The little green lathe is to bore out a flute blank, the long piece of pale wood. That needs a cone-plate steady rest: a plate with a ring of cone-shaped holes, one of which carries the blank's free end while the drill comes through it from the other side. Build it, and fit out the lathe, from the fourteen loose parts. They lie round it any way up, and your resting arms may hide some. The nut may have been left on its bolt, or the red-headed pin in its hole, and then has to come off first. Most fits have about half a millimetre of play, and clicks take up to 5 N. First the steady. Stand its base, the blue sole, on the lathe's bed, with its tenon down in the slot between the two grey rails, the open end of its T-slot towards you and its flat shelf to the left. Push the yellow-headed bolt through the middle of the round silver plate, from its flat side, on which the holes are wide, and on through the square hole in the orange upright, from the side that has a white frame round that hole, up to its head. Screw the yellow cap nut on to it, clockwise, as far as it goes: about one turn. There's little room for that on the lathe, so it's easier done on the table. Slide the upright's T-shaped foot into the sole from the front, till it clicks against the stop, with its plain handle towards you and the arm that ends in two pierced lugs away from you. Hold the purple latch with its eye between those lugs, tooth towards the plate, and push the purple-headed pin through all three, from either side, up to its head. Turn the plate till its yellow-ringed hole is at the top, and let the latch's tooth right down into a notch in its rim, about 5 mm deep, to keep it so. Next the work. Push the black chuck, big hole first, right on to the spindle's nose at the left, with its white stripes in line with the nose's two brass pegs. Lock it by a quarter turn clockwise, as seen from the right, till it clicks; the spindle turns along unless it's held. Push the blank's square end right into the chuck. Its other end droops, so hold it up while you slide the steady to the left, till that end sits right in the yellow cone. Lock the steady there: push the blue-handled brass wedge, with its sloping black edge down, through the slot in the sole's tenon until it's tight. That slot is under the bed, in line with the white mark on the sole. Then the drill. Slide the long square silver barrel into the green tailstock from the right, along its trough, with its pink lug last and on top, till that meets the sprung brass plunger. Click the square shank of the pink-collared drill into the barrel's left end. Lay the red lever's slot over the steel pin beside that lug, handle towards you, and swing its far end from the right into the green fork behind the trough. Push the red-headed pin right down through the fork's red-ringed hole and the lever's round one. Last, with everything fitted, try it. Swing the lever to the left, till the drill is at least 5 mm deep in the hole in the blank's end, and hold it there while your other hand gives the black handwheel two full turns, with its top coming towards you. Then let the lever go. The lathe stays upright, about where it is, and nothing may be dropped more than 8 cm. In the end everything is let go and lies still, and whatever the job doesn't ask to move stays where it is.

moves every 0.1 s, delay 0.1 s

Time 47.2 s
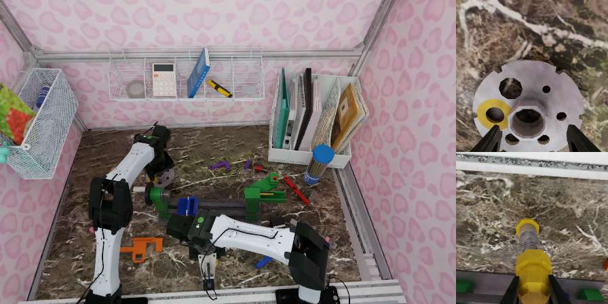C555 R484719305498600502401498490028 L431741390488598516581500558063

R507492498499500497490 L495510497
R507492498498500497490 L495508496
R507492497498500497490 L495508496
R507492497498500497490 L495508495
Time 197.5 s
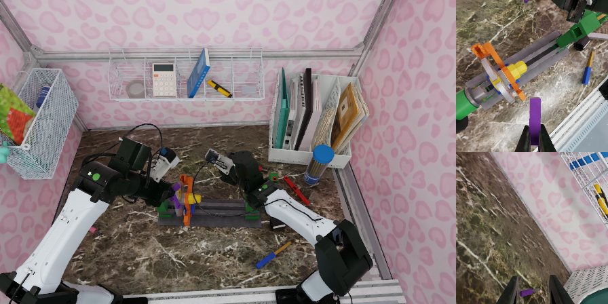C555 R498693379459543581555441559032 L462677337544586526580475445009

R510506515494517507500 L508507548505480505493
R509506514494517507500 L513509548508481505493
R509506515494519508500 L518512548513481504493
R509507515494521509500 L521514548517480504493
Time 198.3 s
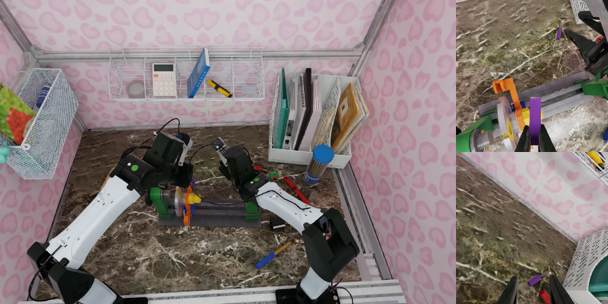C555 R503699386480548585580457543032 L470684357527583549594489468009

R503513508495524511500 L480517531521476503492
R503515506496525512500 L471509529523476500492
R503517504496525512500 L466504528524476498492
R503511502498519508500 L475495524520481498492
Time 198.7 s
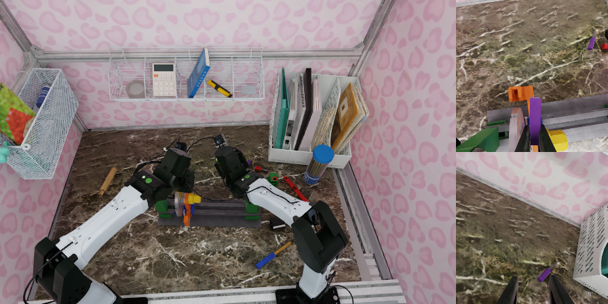C555 R502703388493551586591469527032 L464697362511578562599498485009

R503512501498519508500 L485488520515487498492
R503513501498520509500 L491483518511491498492
R502518501498523510500 L492487513508493499492
R503523499498524511500 L491491509505494499492
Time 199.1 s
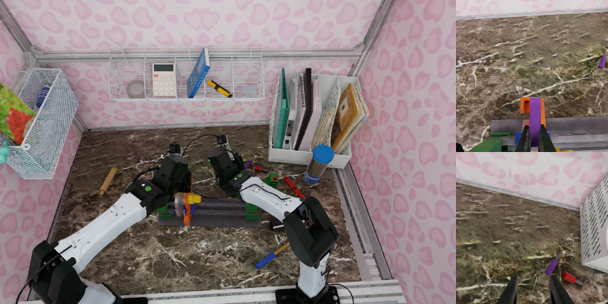C555 R502708389503554584597479510032 L461697365506570571600498493009

R507528497497525510500 L491492508504495500492
R510529497497526510500 L492494506503496500492
R516531499497527509500 L495495504502498500492
R520533499496527509500 L498497501
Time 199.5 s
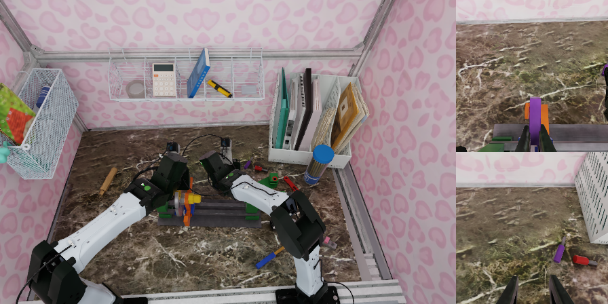C555 R502717389515558580599491488032 L460696367503568573600498497009

R526534500496525507500 L500498500
R529532501495523505500
R529527501495520503500
R523517501497515501500
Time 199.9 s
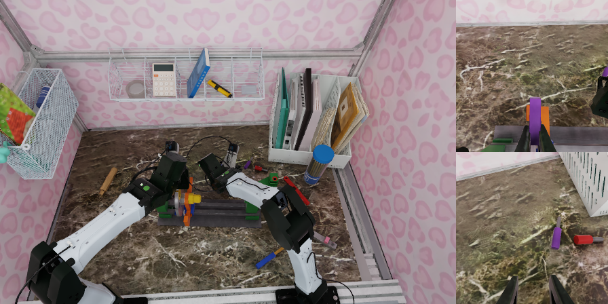C555 R507727389525564572594500467032 L459695367503567574600498498009

R519513501498511499500
R517511502498508498500
R516512503498507497500
R515511503497506497500
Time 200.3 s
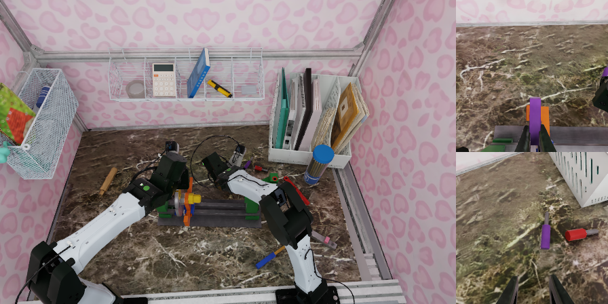C555 R511731389530566568590503457032 L459695367503567574600498498009

R515510503497505497500
R513508503497505497500
R512508502497504497500
R511510502497504497500
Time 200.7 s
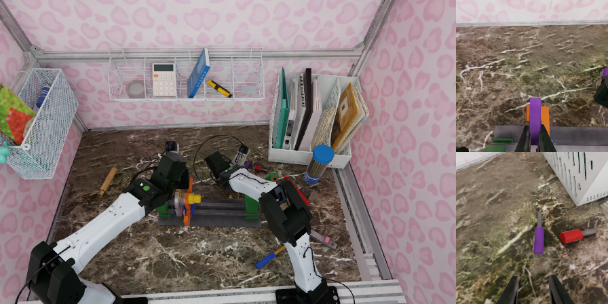C555 R514734391533567566588503453032 L459695367503567574600498498009

R510510501497503496500
R508508500497502496500
R506505500497501496500
R505503500498501496500
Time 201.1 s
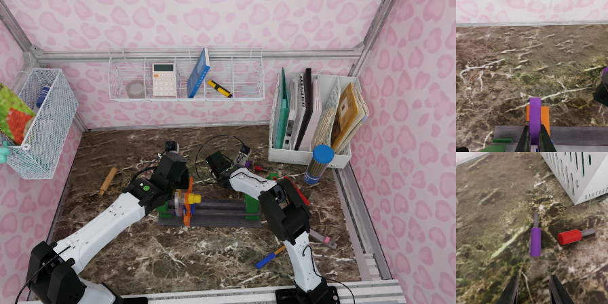C555 R515736391534568565587503451032 L459695367503567574600498498009

R505502500498501496500
R505503500498501496500
R505502499498501496500
R506502499498501497500
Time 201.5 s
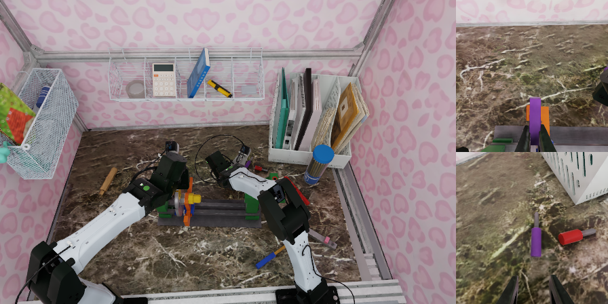C555 R515736391535568564587502451032 L459695367503567574600498498009

R505500499
R503499500
hold
hold
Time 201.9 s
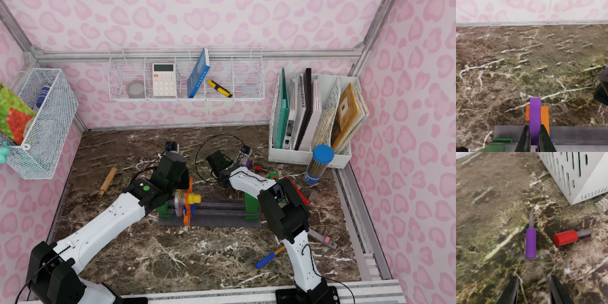C555 R517736391537568563586499450032 L459695367503567574600498498009

hold
hold
R502507507
R505512512501501500500
R507515516
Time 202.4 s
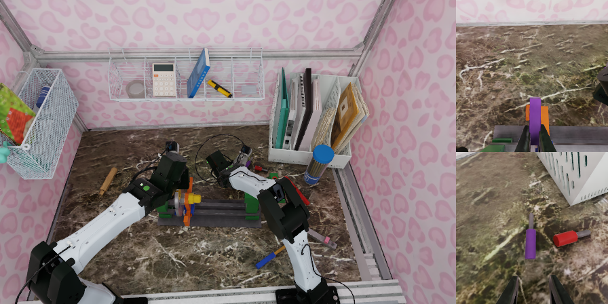C555 R517737392538568563586499449032 L459695367503567574600498497009

R506512514
R503507513
R501503512
R500503512
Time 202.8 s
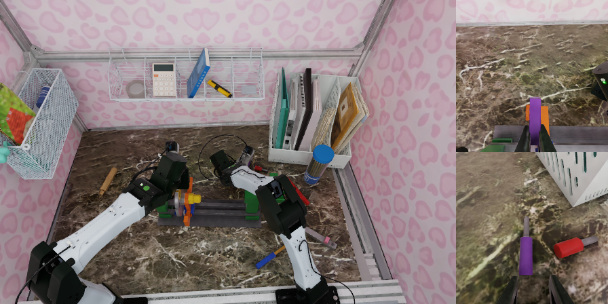C555 R520742395540568562585498447032 L459695367503567574600498497009

R500504511
R500503508
R499504508
R499504508
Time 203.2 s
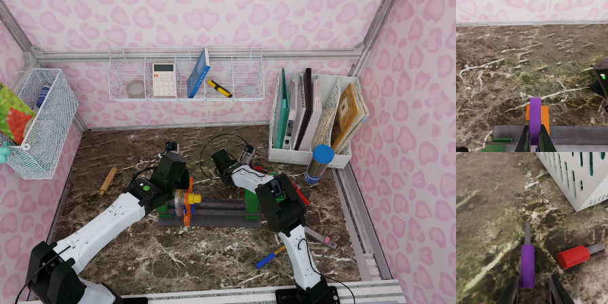C555 R521743397540567562585498447032 L459695367503568574600498497009

R500506509
R499505507
R498502505
R496501504
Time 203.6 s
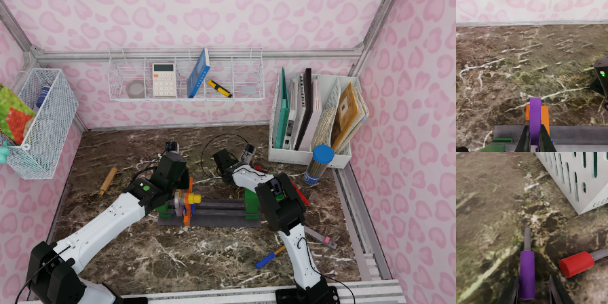C555 R522744399540567562585498447032 L459695367503568574600498497009

R495501503
R496501503
R496501503
R496501502
R497501501
